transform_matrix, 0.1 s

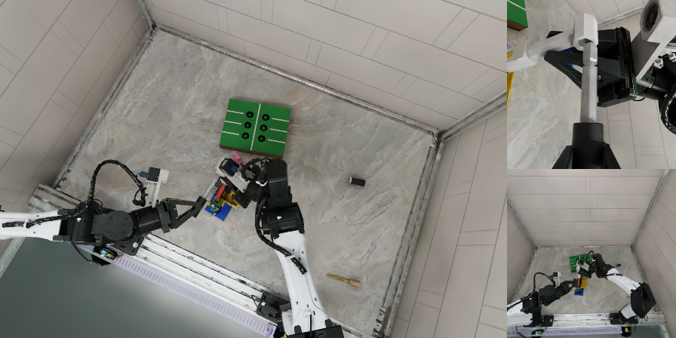R 277 13 229, 13 87 -47, -99 16 1, 21. L 169 42 276, 66 -69 -30, -7 -46 89, 21. Camera 128 -128 1012, 24 10 -97, 40 -92 0
right matrix: -0.082 -0.988 0.133 0.277 -0.463 0.156 0.873 0.013 -0.883 0.010 -0.470 0.229; gripper: 0.021
left matrix: 0.748 -0.067 0.660 0.169 0.564 -0.458 -0.687 0.042 0.348 0.886 -0.305 0.276; gripper: 0.021

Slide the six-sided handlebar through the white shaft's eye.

right matrix: -0.080 -0.988 0.133 0.277 -0.462 0.155 0.873 0.013 -0.883 0.009 -0.469 0.229; gripper: 0.000
left matrix: 0.753 -0.053 0.656 0.170 0.569 -0.449 -0.689 0.039 0.330 0.892 -0.308 0.271; gripper: 0.000
